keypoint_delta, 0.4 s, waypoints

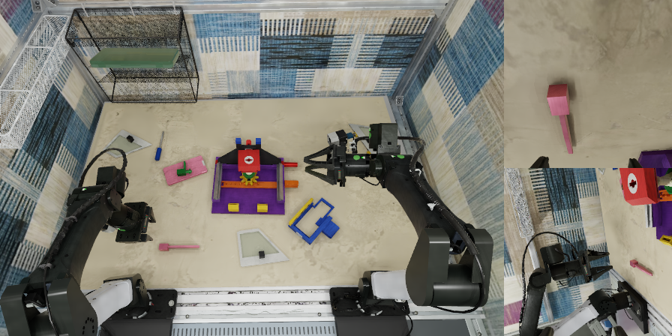R 136 661 400, -96 23 17, 20 96 -17, 34. L -299 804 278, 23 97 7, 3 -8 100, 45. Camera 898, -2 86 51, 100 2 0

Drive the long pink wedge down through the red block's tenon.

R500500500499495500501504499 L501503485504505479510494488
